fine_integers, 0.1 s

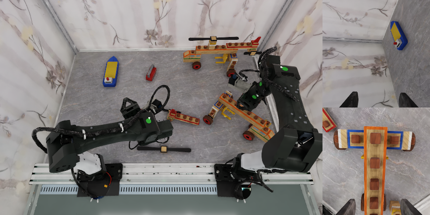R 267 -323 176, 16 14 -98, 76 -65 3, 57. L 229 159 230, 87 43 -25, -17 -22 -96, 49. Camera -127 9 879, 47 2 -88, 1 -100 -2
26703,-32321,17568,-27744,-12907,-3140,5690,22902,15925,23040,-16841,9029,-8518,4906

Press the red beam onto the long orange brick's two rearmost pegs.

27430,-28763,21639,-26979,-13508,-3141,5748,22902,15928,23041,-16826,9024,-8515,4920
